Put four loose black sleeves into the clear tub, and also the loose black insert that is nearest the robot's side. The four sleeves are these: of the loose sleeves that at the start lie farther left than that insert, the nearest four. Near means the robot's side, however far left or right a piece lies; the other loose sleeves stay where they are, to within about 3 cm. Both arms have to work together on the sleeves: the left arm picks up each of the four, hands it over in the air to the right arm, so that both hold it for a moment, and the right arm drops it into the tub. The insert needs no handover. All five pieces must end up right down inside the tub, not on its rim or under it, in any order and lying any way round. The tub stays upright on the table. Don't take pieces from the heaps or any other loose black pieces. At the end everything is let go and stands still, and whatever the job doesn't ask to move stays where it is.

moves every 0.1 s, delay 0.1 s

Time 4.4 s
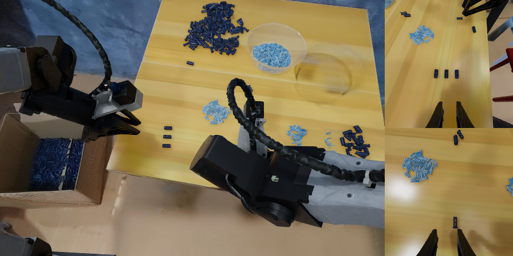C564 R523630299504579562600500493026 L470625312575567498497500400019

R503498503502502498500 L511502495499503494500
R503498503502502498500 L510502494498502494500
R503498503502502498500 L511504493497501494500
R503498503502502498500 L511505492496501495500
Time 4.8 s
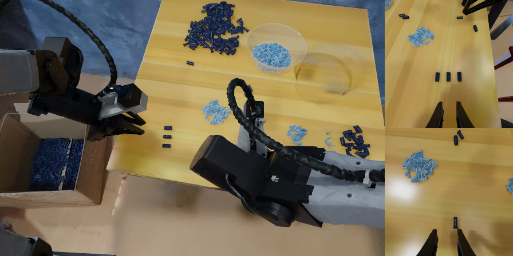C564 R523630299504579562600500493026 L472627313575566498495503400019

R503498503502502498500 L511504493496501495500
R503498503502502498500 L510503494496500495500
R502498503 L508502493495500495500
R501498502 L507500492495500495500
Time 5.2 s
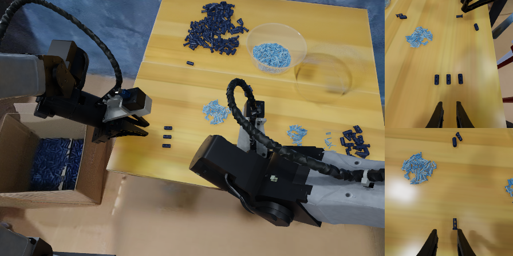C564 R524630300505578563600500492026 L473629313575566498494504400019

R501498501 L506499492495500495500
L506498491494500495500
L506498491494500495500
L506498491494500495500
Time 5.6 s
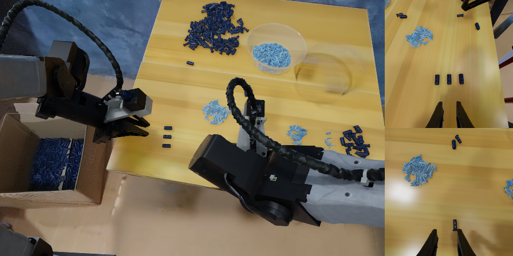C564 R524629300506577563600500491026 L473629313575566499495504400019

L506498491494500495500
L506498491494500495500
L506498491494500495500
L506498491494500495500
L505498491495500496500
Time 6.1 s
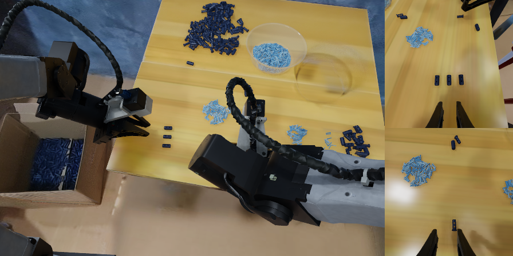C564 R524629300506577563600499491026 L474629312577564498495502400019

L504498493496500497500
L502498495497500499500
L501499497
L500499498
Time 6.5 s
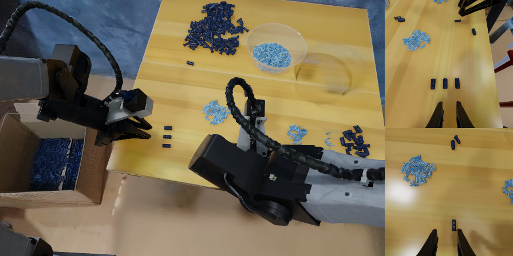C564 R524629300506577563600499491026 L475629311577563496495500400019

L500499498
L500499498
hold
hold
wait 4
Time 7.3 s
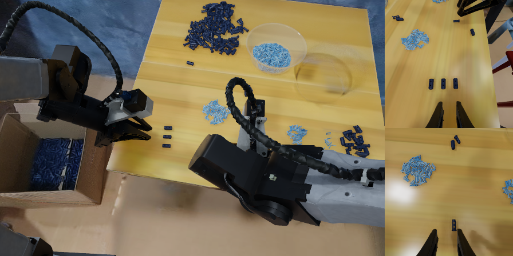C564 R524629300506577563600499491026 L475629311577563495495499400019

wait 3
R503504500 L503500500501500498500
R506509501 L505502500500500496500
R508514501500499500500 L509505498500499494500
R511520501 L511508496499498493500
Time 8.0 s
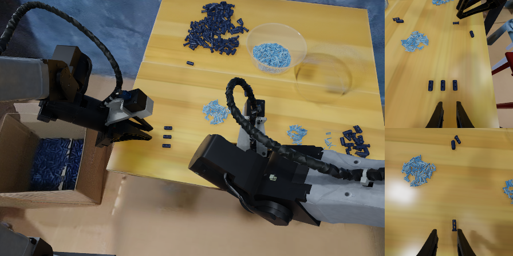C564 R524630300506577564600500491026 L476629311579561495495499400019

R509517500 L509507497499498495500
R507515502 L509506500500498495500
R504513502 L509506502501498496500
R505512501 L507506500501498497500
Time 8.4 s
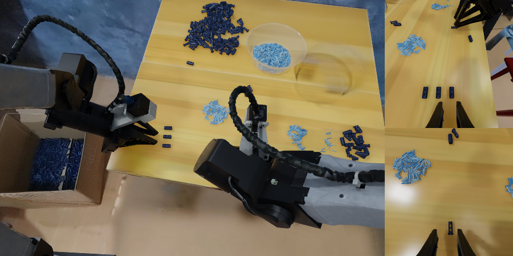C564 R525633301505577564600500491026 L478630309582557495496497400019

R506512500 L507506500
R505511499 L507505502
R505510499 L506505502501499498500
R506509499 L505505501
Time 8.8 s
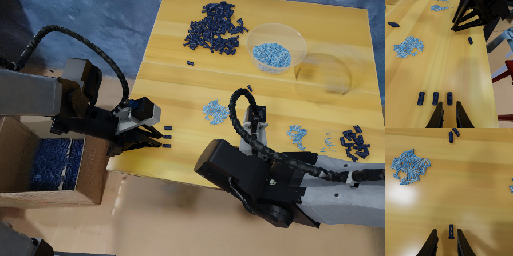C564 R525635301505576564600501491026 L481632308583556496497497400019

R506508498498498498500 L505506500
R506507498498498498500 L505505499
R506507498498498498500 L505505500
R506508498 L502504502
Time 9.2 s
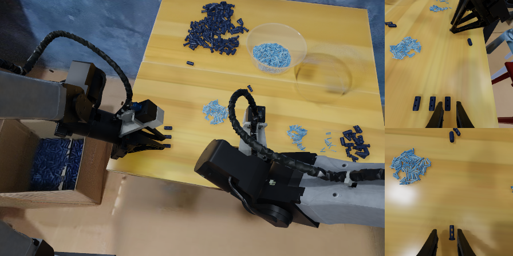C564 R525635301505576564600500492026 L482633307583555495497496400019

R506508498 L501503502
R506508497 L500503501
R507507497 L500503500
R507507497 L500503500
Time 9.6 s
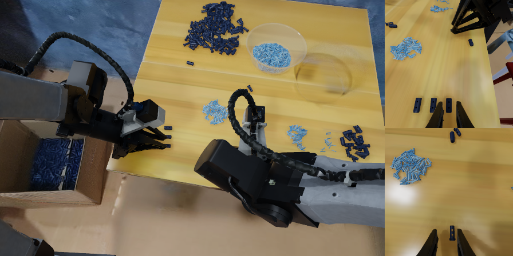C564 R525635301505576564600500492026 L482633307583555496497496400019

R506507497 L500503500
R506507497 L500502500
R506507498 L500502500
R506507498 L500502500
R506507497 L500502500
